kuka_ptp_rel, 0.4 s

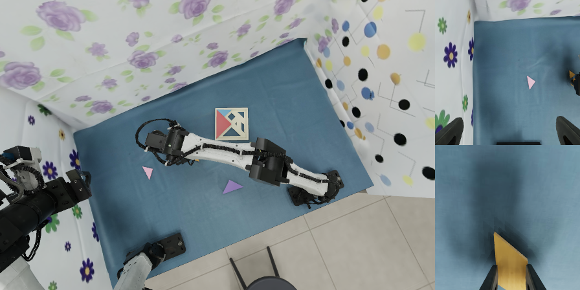R joints 55 145 127 -72 6 49, 295 81 22, 9 -6 -99, 11 -99 7, 28. L joints 14 77 97 -85 7 12, 272 356 312, 44 -1 -90, 0 -100 2, 94. Camera 141 25 807, 18 -7 -98, -36 -93 0

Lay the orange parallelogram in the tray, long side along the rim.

R: PTP_REL {A1 -3.51, A2 -9.80, A3 -13.97, A4 4.01, A5 0.13, A6 1.74}
R: GRIP(22.7)
